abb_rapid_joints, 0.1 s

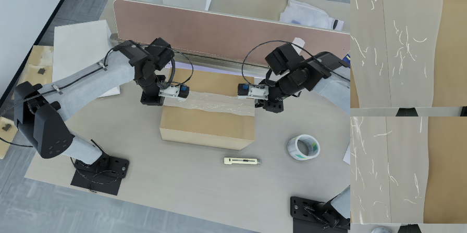R joints 39 115 104 -72 -11 -55, 300 -114 131, -2 23 -97, 100 9 0, 0. L joints -30 91 75 -68 11 56, 245 220 133, 0 -22 -98, -100 -6 1, 0. Camera -36 107 749, 35 8 -93, 21 -98 0
T_ROB_R: MoveAbsJ [39.0,114.8,104.0,-71.8,-11.2,-55.0], vmax, fine, tool0;
T_ROB_R: g_MoveTo 0.0;
T_ROB_L: MoveAbsJ [-30.1,90.6,74.9,-67.8,10.9,55.6], vmax, fine, tool0;
T_ROB_L: g_MoveTo 0.0;

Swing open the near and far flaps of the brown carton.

T_ROB_R: MoveAbsJ [41.0,114.9,104.6,-71.6,-14.9,-54.3], vmax, fine, tool0;
T_ROB_L: MoveAbsJ [-31.1,92.6,77.5,-66.9,14.2,55.2], vmax, fine, tool0;
